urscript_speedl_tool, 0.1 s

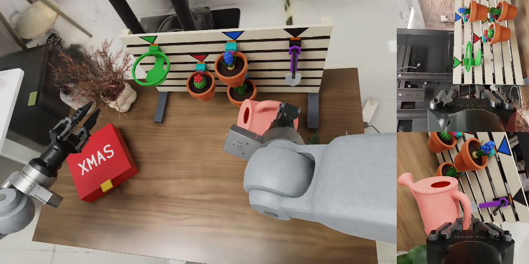R 35 606 305, 10 68 73, 45 -68 58, 16. L -425 571 345, 54 8 84, -2 100 -9, 34. Camera 857, -23 89 39, 97 26 0

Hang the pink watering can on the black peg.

speedl(in_tool([-0.080, 0.108, -0.020, -0.26, -0.50, -0.36]), a=5) # right
rq_move(255) # right
speedl(in_tool([0.000, 0.000, 0.000, 0.00, 0.00, 0.00]), a=5) # left
rq_move(171) # left
